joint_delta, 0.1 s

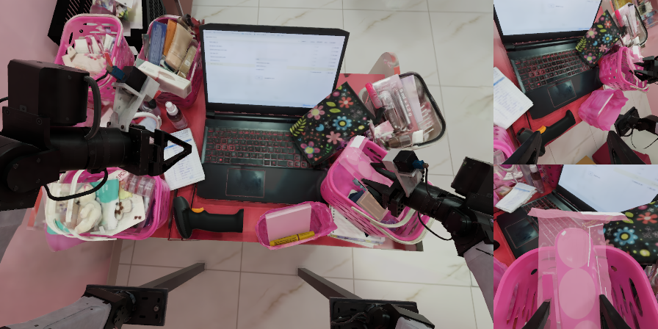R joints -16 77 47 -28 -51 -50, 324 -262 154, 52 67 -53, 77 -64 -4, 44. L joints -15 88 100 -70 30 -9, 321 137 307, 32 -59 -74, -34 -80 49, 66. Camera 170 -7 735, 28 3 -96, 4 -100 -2

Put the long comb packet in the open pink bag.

R552462500623504645494 L468530511572560461494
